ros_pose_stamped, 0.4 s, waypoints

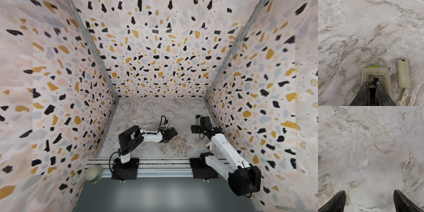R 249 -278 131, 56 4 -83, 6 -100 -1, 70. L 267 -14 73, 75 -5 -66, -9 -100 -2, 13. Camera -139 49 877, 66 -1 -75, -1 -100 0
right_pose: {position: {x: 0.2491, y: -0.2780, z: 0.1310}, orientation: {x: -0.956, y: -0.028, z: -0.292, w: 0.012}}
right_gripper: {position: 0.0698}
left_pose: {position: {x: 0.2672, y: -0.0137, z: 0.0725}, orientation: {x: 0.911, y: -0.044, z: 0.409, w: 0.009}}
left_gripper: {position: 0.0134}

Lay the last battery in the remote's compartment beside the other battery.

right_pose: {position: {x: 0.2491, y: -0.2780, z: 0.1309}, orientation: {x: -0.956, y: -0.028, z: -0.292, w: 0.012}}
right_gripper: {position: 0.0702}
left_pose: {position: {x: 0.2671, y: -0.0149, z: 0.0724}, orientation: {x: 0.912, y: -0.040, z: 0.409, w: 0.007}}
left_gripper: {position: 0.0245}
